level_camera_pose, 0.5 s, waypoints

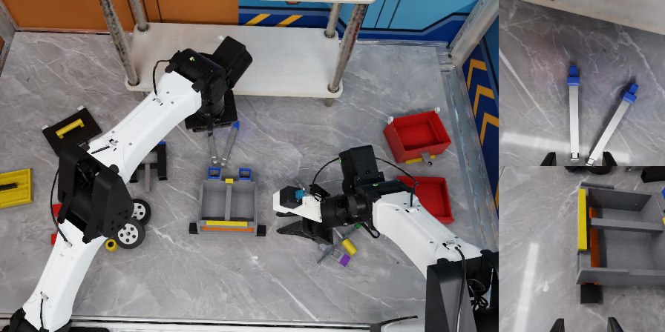R 84 812 270, -80 60 1, 3 2 100, 31. L -63 801 490, -2 96 27, 98 -3 18, 32. Camera 890, 2 90 43, 100 -2 0
R521703318420560501503502600031 L484700373498596527598497518032

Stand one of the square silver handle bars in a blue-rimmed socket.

R521703318420560502503501600032 L483703373494596527598500520032
